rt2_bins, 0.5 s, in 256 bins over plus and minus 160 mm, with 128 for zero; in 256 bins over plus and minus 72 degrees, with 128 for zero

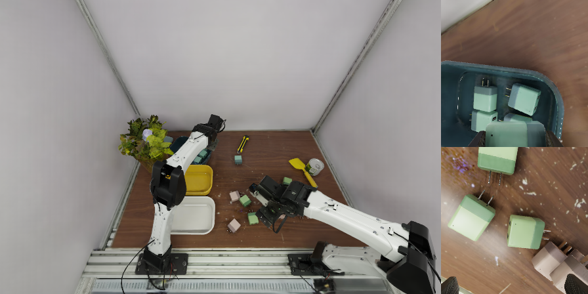R 176 -129 109, 19 4 -98, 67 -73 10, 86. L 523 152 141, 54 20 -82, -27 -88 -40, 45. Camera -49 58 799, 64 2 -77, 0 -100 -2

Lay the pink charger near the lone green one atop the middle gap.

0 93 219 111 140 124 136 13 149 184 108 133 131 132 179
